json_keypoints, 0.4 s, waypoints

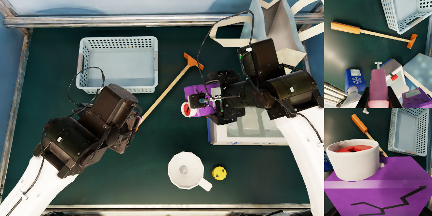R 354 -121 261, 20 51 -84, 94 13 31, 80. L 291 83 257, 35 -26 -90, 83 -35 43, 24. Camera 150 -1 853, 29 1 -96, 0 -100 -1
{"right": {"points": [329.9, -181.3, 361.9, 307.2, -127.0, 246.1, 401.4, -114.3, 276.5]}, "left": {"points": [248.4, 114.5, 365.0, 308.9, 75.4, 266.5, 272.5, 91.0, 247.8]}}

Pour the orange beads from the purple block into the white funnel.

{"right": {"points": [358.5, -138.1, 337.8, 352.0, -65.0, 238.3, 406.6, -55.7, 259.2]}, "left": {"points": [248.4, 114.5, 365.1, 299.1, 79.7, 261.5, 282.5, 86.8, 253.0]}}
